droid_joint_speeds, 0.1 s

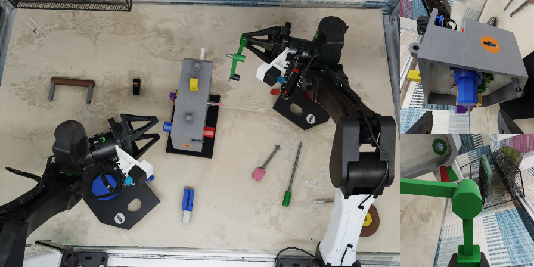R joints 2 129 88 33 -73 -82, 523 -118 198, 24 97 -5, 28 -2 96, 20. L joints -14 83 23 46 49 85, 304 100 165, 44 -89 -15, -31 1 -95, 59. Camera 33 -11 1002, 30 0 -95, 3 -100 1

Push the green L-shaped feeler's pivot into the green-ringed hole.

[0.08, 0.06, 0.02, 0.22, -0.14, -0.40, 1.00, 0.00, 0.00, 0.00, 0.00, 0.00, 0.00, 0.37]
